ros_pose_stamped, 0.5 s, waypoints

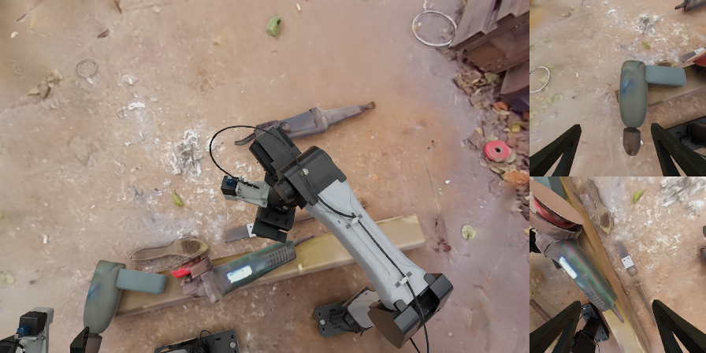R 251 -29 236, -2 32 -95, 89 -42 -16, 91. L 119 411 221, 64 -12 -76, -30 -95 -10, 91. Camera 99 10 949, 31 -7 -95, -23 -97 0
right_pose: {position: {x: 0.2509, y: -0.0287, z: 0.2359}, orientation: {x: -0.840, y: -0.517, z: -0.077, w: 0.144}}
right_gripper: {position: 0.0913}
left_pose: {position: {x: 0.1187, y: 0.4105, z: 0.2210}, orientation: {x: 0.923, y: -0.162, z: 0.349, w: 0.006}}
left_gripper: {position: 0.0913}

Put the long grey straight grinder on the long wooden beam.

right_pose: {position: {x: 0.3267, y: -0.0779, z: 0.2235}, orientation: {x: -0.944, y: -0.313, z: -0.053, w: 0.094}}
right_gripper: {position: 0.0918}
left_pose: {position: {x: 0.1146, y: 0.4158, z: 0.2241}, orientation: {x: 0.925, y: -0.167, z: 0.343, w: -0.002}}
left_gripper: {position: 0.0922}
